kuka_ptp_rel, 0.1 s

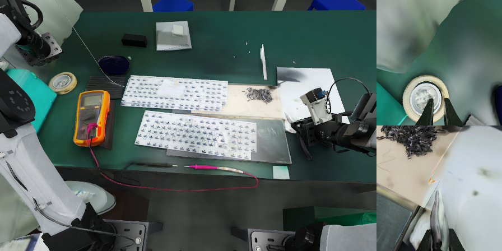R joints -27 98 39 -3 -32 -43, 340 -308 16, 60 28 -75, 41 -91 -1, 21. L joints 27 135 119 -39 -8 -10, 522 523 110, 46 39 -80, 64 -77 -1, 14. Camera 56 3 530, 46 6 -89, 6 -100 -4

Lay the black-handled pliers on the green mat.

R: PTP_REL {A1 0.06, A2 -2.24, A3 2.20, A4 -4.80, A5 0.02, A6 0.05}
R: GRIP(0.0)
L: GRIP(13.4)
